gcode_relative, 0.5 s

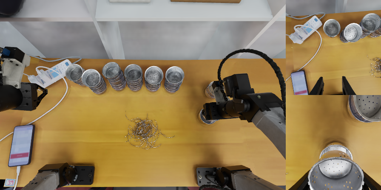R 253 -283 89, 16 3 -99, 10 -99 -1, 75. L 256 321 296, 49 -2 -87, -6 -100 -1, 33. Camera 99 11 699, 35 0 -94, 1 -100 0

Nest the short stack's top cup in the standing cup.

T1 G91 G1 X0.2 Y-1.4 Z-10.6 A-0.4 B0.1 C0.3 S68.9
T2 G91 G1 X0.0 Y0.0 Z0.0 A0.0 B0.0 C0.0 S33.6
